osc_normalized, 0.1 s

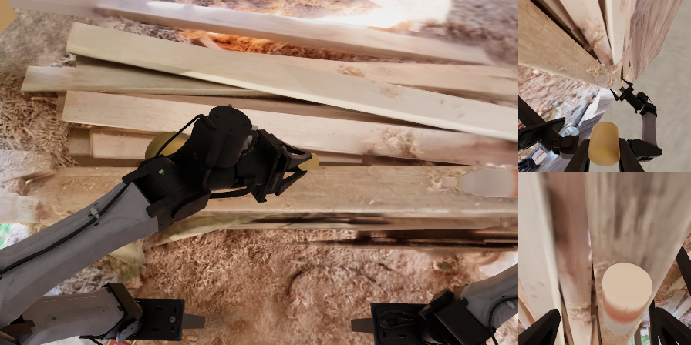R 306 -583 94, 24 25 -94, -97 0 -24, 89. L 248 -44 236, 32 -81 -49, 51 -29 81, 27. Camera -8 -5 763, 41 6 -91, 2 -100 -5

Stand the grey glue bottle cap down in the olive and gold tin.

[-0.008, -0.013, -0.005, 0.007, 0.003, -0.010, -0.96, -0.005, 0.000, -0.003, -0.003, 0.007, 0.008, 0.63]
